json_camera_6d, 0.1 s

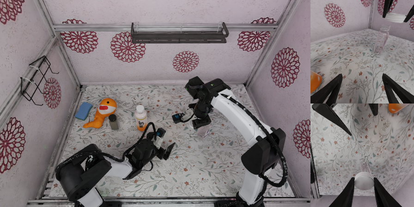R 177 88 803, -8 57 82, -24 -81 54, 39. L 51 174 859, 63 -35 69, 74 52 -42, 85. Camera 878, 0 -64 -77
{"right": {"position": [0.177, 0.088, 0.803], "rotation": [-0.968, 0.151, -0.200, -0.237, -0.807, 0.541], "gripper": 0.039}, "left": {"position": [0.051, 0.174, 0.859], "rotation": [0.208, -0.781, -0.588, 0.745, 0.516, -0.423], "gripper": 0.085}}

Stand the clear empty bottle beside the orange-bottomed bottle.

{"right": {"position": [0.204, 0.070, 0.801], "rotation": [-0.933, 0.228, -0.278, -0.343, -0.795, 0.500], "gripper": 0.027}, "left": {"position": [0.095, 0.171, 0.861], "rotation": [0.182, -0.762, -0.621, 0.719, 0.535, -0.445], "gripper": 0.085}}
